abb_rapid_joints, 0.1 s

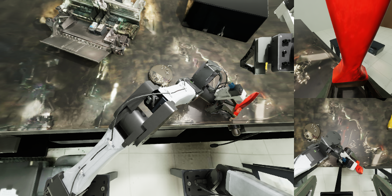R joints -13 77 99 -85 -5 -12, 271 -280 299, 45 -1 -89, -1 -100 1, 92. L joints -52 154 115 9 70 29, 236 -340 53, -57 -80 -17, -81 58 1, 47. Camera 69 11 568, 41 -4 -91, -4 -100 3
T_ROB_R: MoveAbsJ [-13.4,77.4,98.6,-85.1,-5.2,-11.9], vmax, fine, tool0;
T_ROB_R: g_MoveTo 92.1;
T_ROB_L: MoveAbsJ [-52.5,154.0,114.6,8.6,70.4,28.7], vmax, fine, tool0;
T_ROB_L: g_MoveTo 46.6;

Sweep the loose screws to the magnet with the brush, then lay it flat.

T_ROB_R: g_MoveTo 92.2;
T_ROB_L: MoveAbsJ [-48.7,153.2,110.7,6.3,74.4,35.4], vmax, fine, tool0;
T_ROB_L: g_MoveTo 1.1;
